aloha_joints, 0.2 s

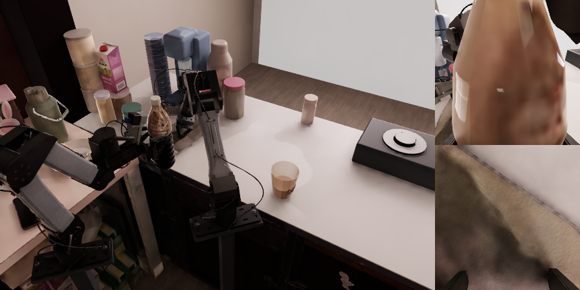R joints -1 139 114 -60 -19 -78, 487 -178 17, 8 33 -94, 98 -22 1, 70. L joints -44 80 19 59 14 0, 243 -76 200, 52 -85 -2, -86 -52 0, 71. Camera -616 -38 837, 75 -20 -63, -28 -96 -2
[-0.773, 1.389, 0.330, 1.038, 0.253, 0.004, 0.77, -0.025, 2.431, 1.990, -1.052, -0.340, -1.370, 0.76]

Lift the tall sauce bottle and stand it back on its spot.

[-0.773, 1.389, 0.330, 1.038, 0.253, 0.004, 0.66, 0.012, 2.550, 2.096, -1.094, -0.378, -1.353, 0.76]
